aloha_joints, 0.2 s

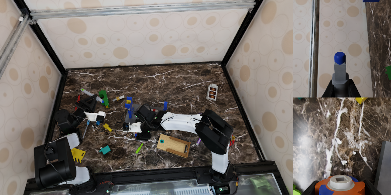R joints 54 111 69 -21 -13 -35, 233 76 35, 7 49 -87, 100 0 8, 61. L joints 16 84 24 60 51 91, 368 274 198, 82 -58 -1, 0 1 -100, 19. Camera -113 46 927, 54 -4 -84, -7 -100 0
[0.274, 1.473, 0.417, 1.044, 0.896, 1.592, 0.21, 0.940, 1.935, 1.207, -0.371, -0.235, -0.607, 0.65]

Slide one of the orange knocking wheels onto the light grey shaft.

[0.274, 1.473, 0.417, 1.044, 0.896, 1.592, 0.00, 0.942, 1.873, 1.266, -0.481, -0.234, -0.606, 0.22]
